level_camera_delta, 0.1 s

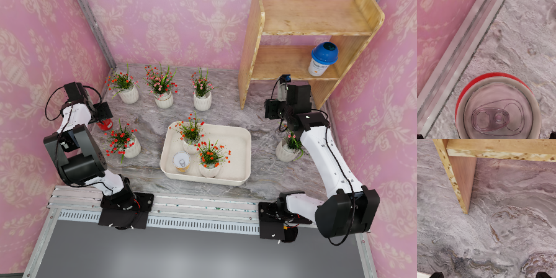R 258 659 522, -8 63 78, 99 0 10, 66. L -466 788 546, -23 85 48, 90 0 44, 91. Camera 902, 1 87 49, 100 -1 0

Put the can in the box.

R502504496497501500501 L497508513503501502501
